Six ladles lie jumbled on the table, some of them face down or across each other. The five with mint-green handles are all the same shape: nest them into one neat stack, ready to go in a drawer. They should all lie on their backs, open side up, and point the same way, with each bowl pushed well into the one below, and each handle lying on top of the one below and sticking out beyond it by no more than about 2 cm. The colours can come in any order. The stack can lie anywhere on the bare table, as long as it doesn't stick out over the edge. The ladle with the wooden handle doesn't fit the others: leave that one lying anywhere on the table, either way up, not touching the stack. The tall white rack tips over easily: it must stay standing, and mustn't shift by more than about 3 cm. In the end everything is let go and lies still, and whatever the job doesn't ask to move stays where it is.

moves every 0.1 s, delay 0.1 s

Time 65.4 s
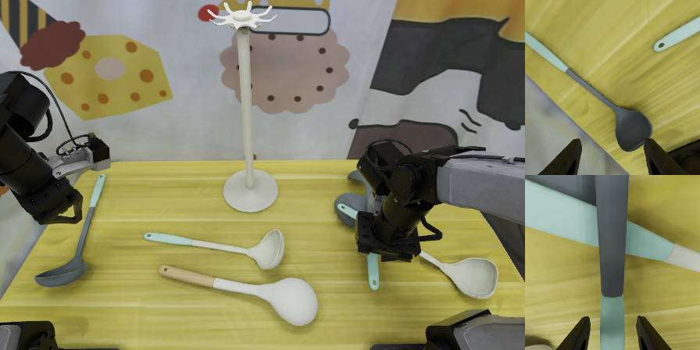C548 R555628311500600501598500478044 L411603323496599513576512436060

L499485507508498498500
L499485507508498498500
L499485507508498498500
L499485507507498498500
L499485507507498498500
L500487506507498498500
L500491504505499498500
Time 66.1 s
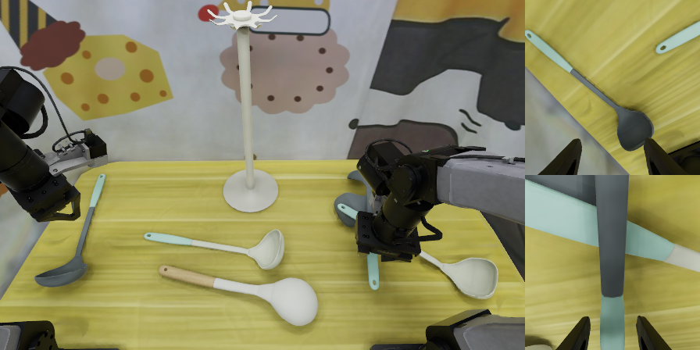C548 R555628311500600501598500478044 L411601324496599515576513437060

L500492504505499498500
L500493504504499499500
L500493504504499499500
L500492504504499499500
L500492504504499499500
L500493504504499499500
L500493504504499499500
L500493504505499499500
L500493504505499499500
L500493504504499499500
L500493504504499499500
L500493504504499499500
L500493504504499499500
L500493504504499499500
L500493504504499499500
L500493504504499499500
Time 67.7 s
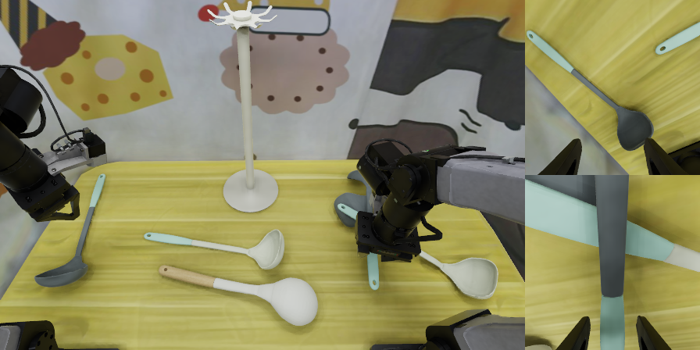C548 R555628311500600501598500478044 L411601323496599516577513437060

L500494504504499499500
L500497503
L500499503
L500500503
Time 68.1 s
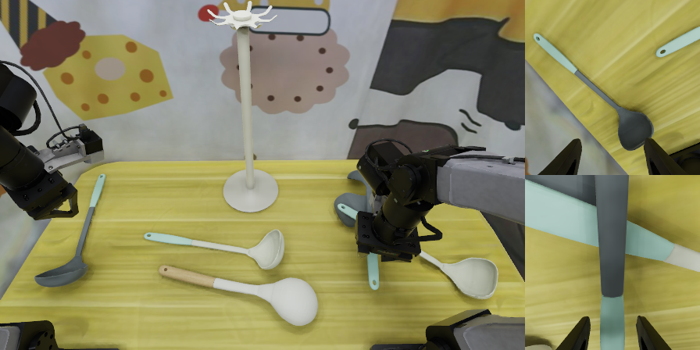C548 R555628311500600501598500478044 L411599324497598519577514438060

L500500503
R500500500500500500460 L500500503
R500500500500500500460 L500500503
R500500500500500500477 L500500503
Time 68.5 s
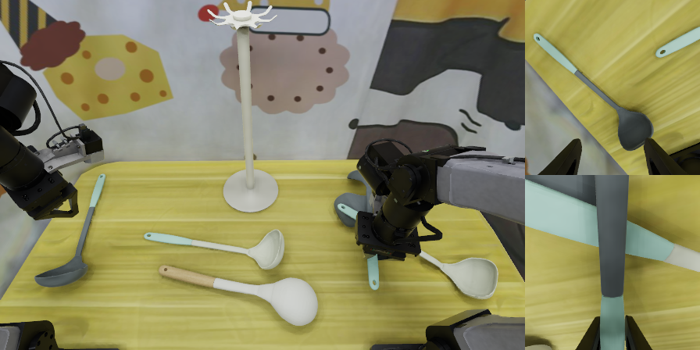C548 R555628311500600501598500478021 L411599324497598519577514438060

R500500500500500500480 L500500503
R500500501500500500480 L500500503
R500500500500500500480 L500500502
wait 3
R500499500
R500491501
R500484501
R499470500
R498457501
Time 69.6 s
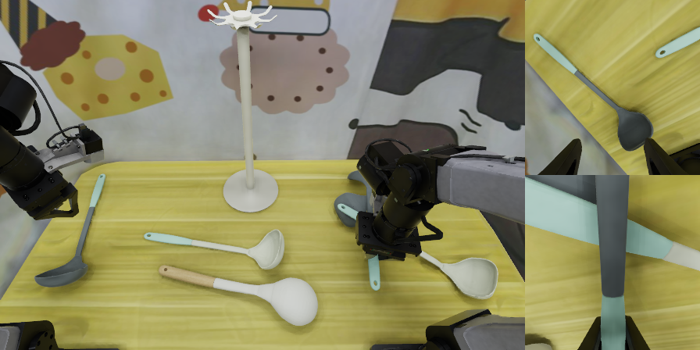C548 R555627310500600500598500478020 L411599324497598519577514438060

R491455498504498505490 L507501500500500496500
R486460490504497508490 L514502499500499492500
R476473480504493514490 L527503497500498485500
R468479477504491518490 L538503495500497480500
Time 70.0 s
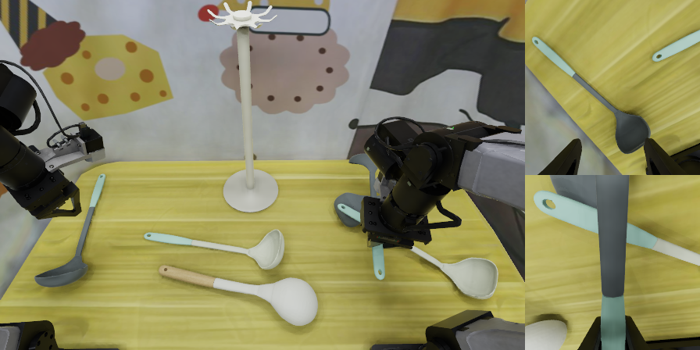C548 R553616311497600505598504480020 L413599324501598520579511439060

R461484477506490522490 L546504493499497476500
R459489475505489524490 L551505489499497474500
R458490477506490525490 L553505488498497472500
R457488483507490527490 L553504488498497471500
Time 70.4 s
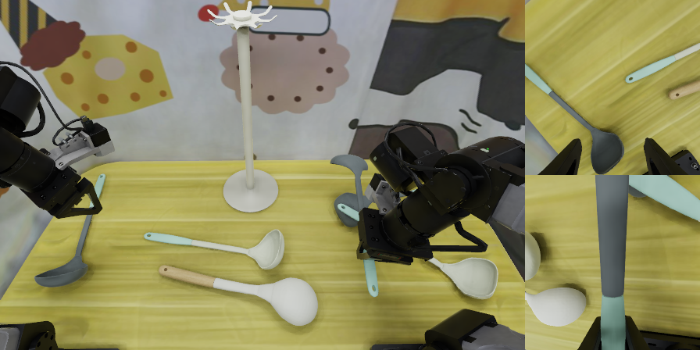C548 R545612303479597509597522492020 L424599324520595522582496443060

R456485486509490528490 L553501490498497471500
R456482487510490528490 L553501491498498471500
R456480486510489529490 L552499492498498471500
R456477486510489529490 L551498492498499470500
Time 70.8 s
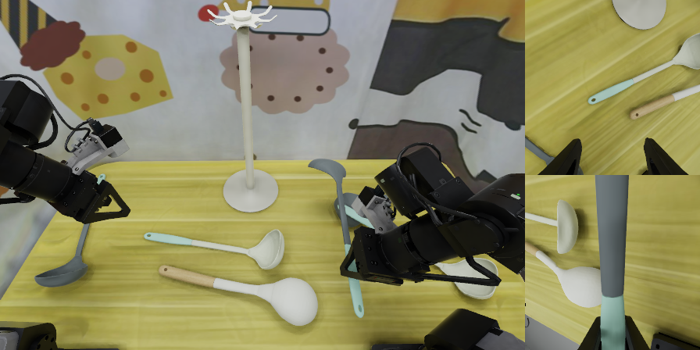C548 R535611296457590512590542504020 L437599321544587523580474446060

R457476488510489529490 L549496493498499470500
R457474488510488530490 L549494493499499470500
R457473491510487530490 L547492493499500470500
R456471493510487530490 L545489494499500469500
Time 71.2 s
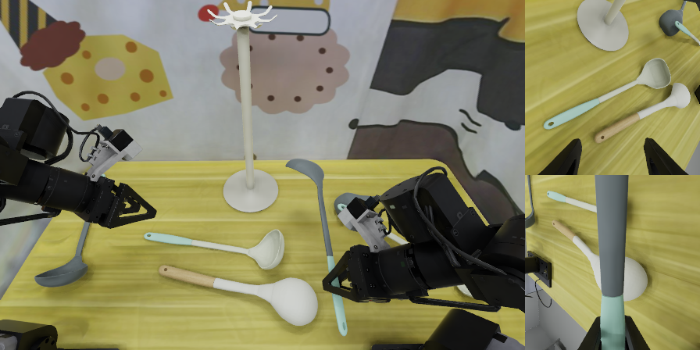C548 R526610289438577512578560516020 L450599319564573524572453449060

R453468496510486531490 L541486495498501469500
R451465498511485532490 L539484494498501469500
R450461503511485533490 L536482493499502470500
R448457505511484534490 L533479492499503470500
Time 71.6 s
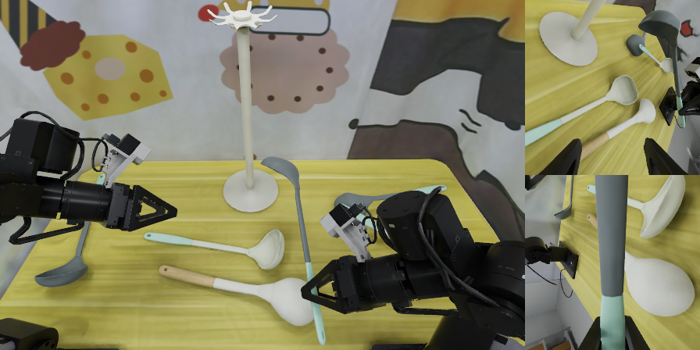C548 R516608287422562508561574527020 L460598318581553524558433453060

R448454509511485533490 L530477492500504471500
R449451510511485534490 L528475492500505472500
R453447513511486534490 L526474492501506474500
R456445514512487534490 L523472492501506476500
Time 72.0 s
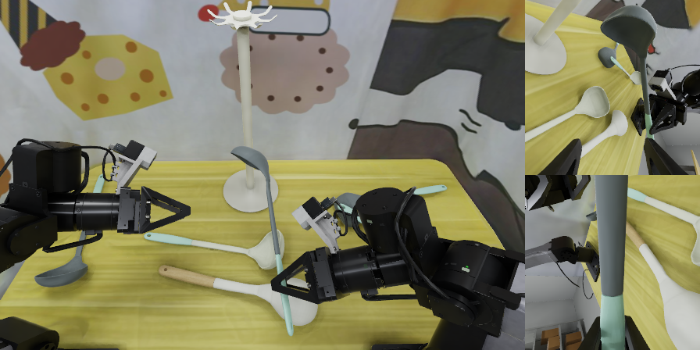C548 R504605289411545500542585532020 L468595316592531522538419456060

R462445514512488533490 L522472492501506478500
R466445514513489533490 L520474491500506480500
R474449511512490529490 L519475490500506481500
R481454509512491525490 L518475489500505481500
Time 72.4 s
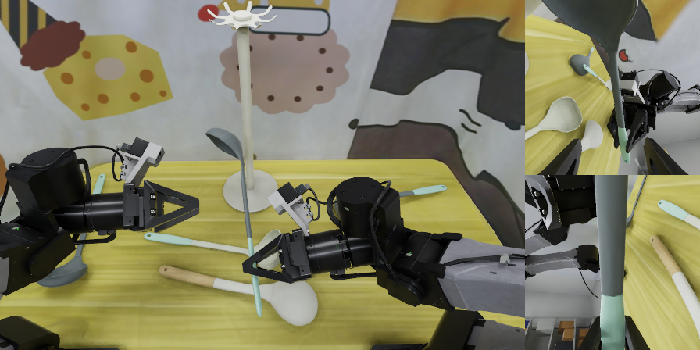C548 R493601294404527493523591535020 L474589315598513518519412457060

R489458505511493521490 L521477490501505484500
R493462503511494517490 L524480492502503487500
R496467501510495513490 L517484495503500491500
R497473500509496510490 L516488500503498494500
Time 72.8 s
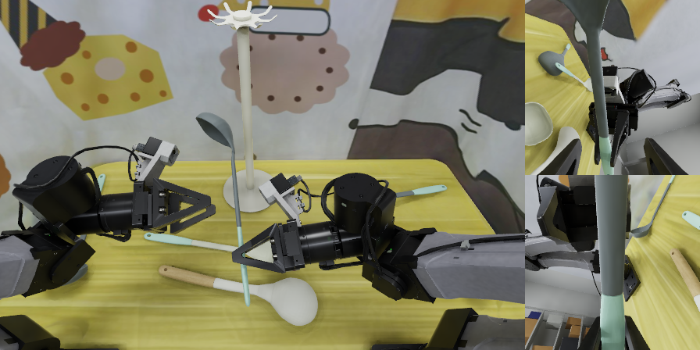C548 R490596296402515490510592538020 L481584312599500510504409459060

R498476501508497509490 L514491504503496496500
R498477501507497508490 L516495505503496497500
R498477501507497508490 L515495507503496498500
R498478501507497508490 L513494507503496498500
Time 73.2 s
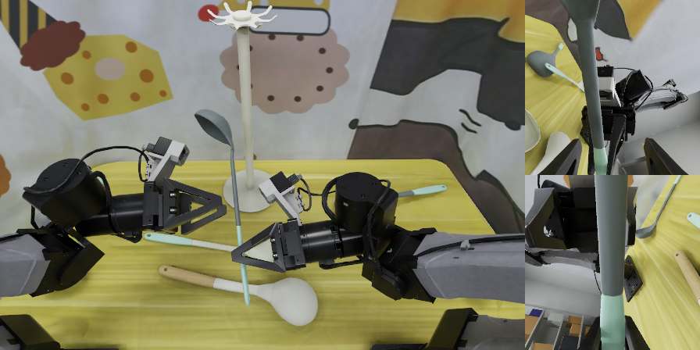C548 R490595296402514490509592539020 L485583311600498510502409459060

R498478502507498508490 L512494506504496498500
R498478502508498508490 L512496505503497498500
R498478502508498508490 L512498505503497498500
R498478502508498508490 L511497505503497498500
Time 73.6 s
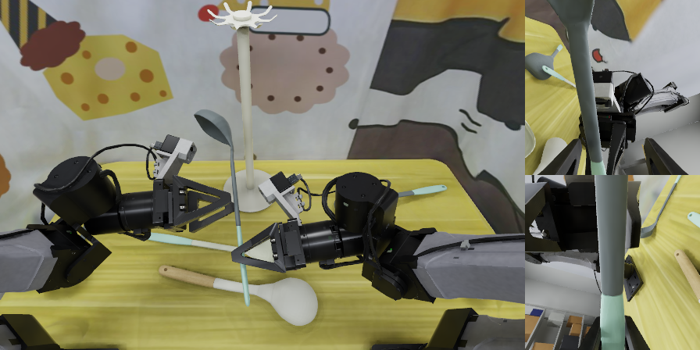C548 R490595296402514489509592538020 L488583312599498510502409460060

R498478502508498508490 L508495504504497498500
R498478502508498508490 L506494503504497498500
R498478502508498508490 L504495503504497498500
R498480502507498507490 L504496503504497498500
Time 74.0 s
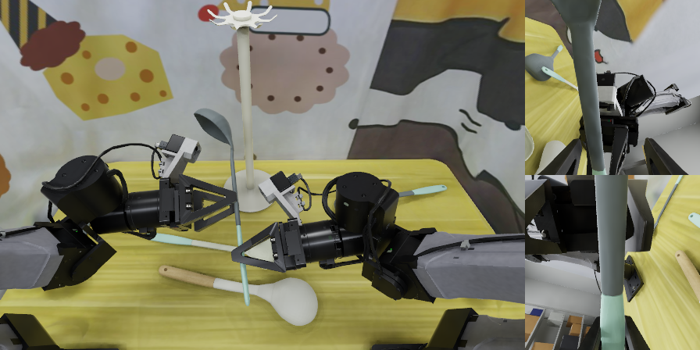C548 R490595296401513489508592539020 L490582312599498511502408460060

R498482501506498506490 L504497502504498498500
R498486501505499505490 L504497502504498498500
R498489501504499504490 L504496502504498498500
R498490501503499503490 L503496501504498498500
